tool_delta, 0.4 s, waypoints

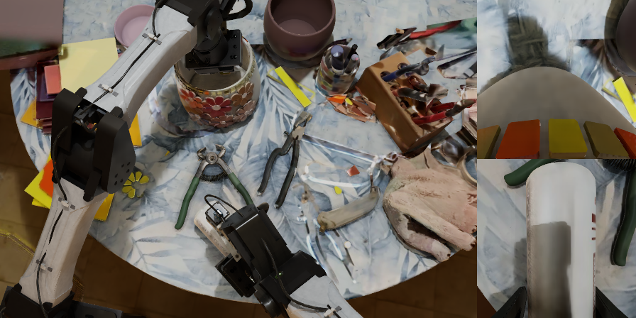R 7 838 118, -27 92 29, 73 0 69, 63. L -28 806 471, 20 97 16, 98 -20 -3, 20. Camera 870, 0 94 33, 100 0 0

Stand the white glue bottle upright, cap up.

R500500500500500500453 L500500500500500500495
